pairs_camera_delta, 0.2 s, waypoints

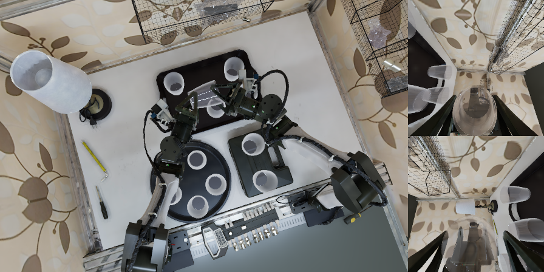R 37 -136 765, -90 -41 13, 7 16 99, 94. L -29 -116 757, 36 -93 11, -5 -14 -99, 63. Camera 974, 0 -11 -99

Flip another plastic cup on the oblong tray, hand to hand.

R: position x=+49 y=+17 z=-5 rotation rx=+3.5 ry=+5.1 rz=-2.0 grip=+1 | L: position x=+1 y=-22 z=+0 rotation rx=-1.3 ry=-12.5 rz=+1.8 grip=-41
